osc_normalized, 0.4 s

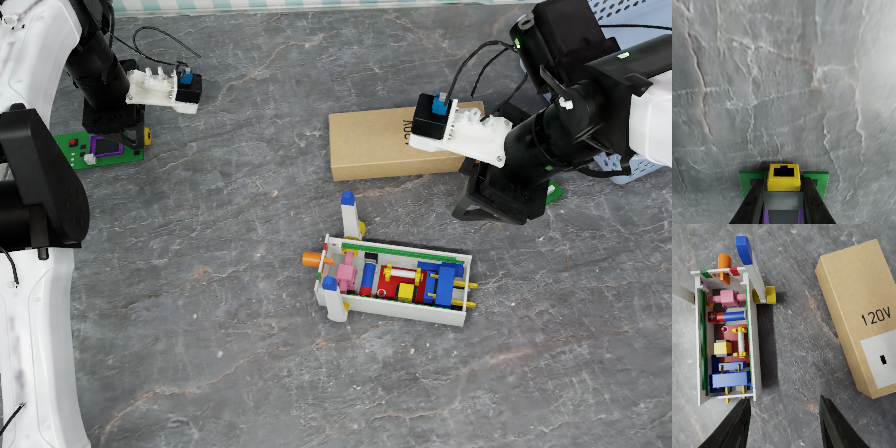R 352 -63 124, 11 51 -85, 98 -21 0, 50. L 505 377 22, 0 0 -100, -98 -18 0, 26. Camera -1 5 713, 47 11 -88, 6 -99 -9

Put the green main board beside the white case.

[0.151, -0.239, 0.060, 0.012, -0.004, -0.223, 0.26, -0.001, 0.000, 0.022, 0.001, -0.017, 0.000, 0.60]
